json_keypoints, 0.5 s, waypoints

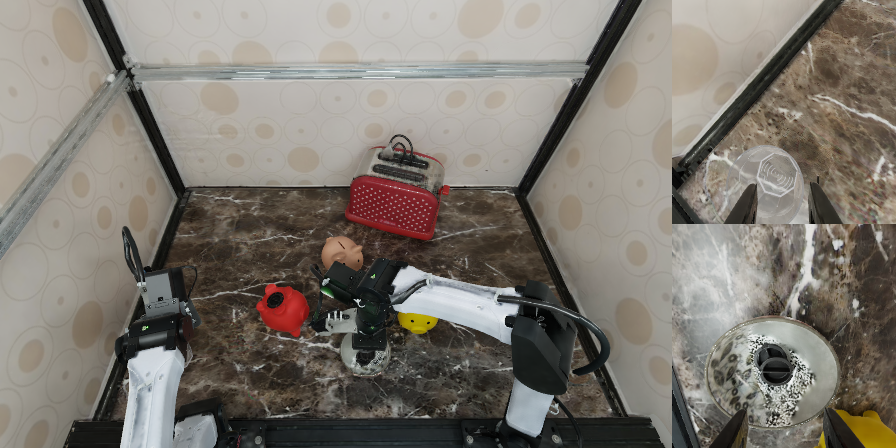R 182 -6 106, 3 4 -100, 100 -2 3, 46. L 202 415 162, 44 48 -76, 62 -77 -13, 31. Camera -141 60 879, 64 0 -77, -1 -100 0
{"right": {"points": [178.6, -10.9, 226.2, 149.2, -5.5, 105.3, 215.4, -6.5, 107.4]}, "left": {"points": [148.6, 357.7, 252.5, 217.6, 395.6, 158.4, 185.6, 435.3, 164.9]}}

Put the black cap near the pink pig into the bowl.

{"right": {"points": [171.5, -16.5, 249.6, 139.4, -14.3, 129.2, 206.7, -14.7, 130.0]}, "left": {"points": [148.7, 357.7, 252.5, 217.8, 395.7, 158.5, 185.6, 435.5, 165.1]}}
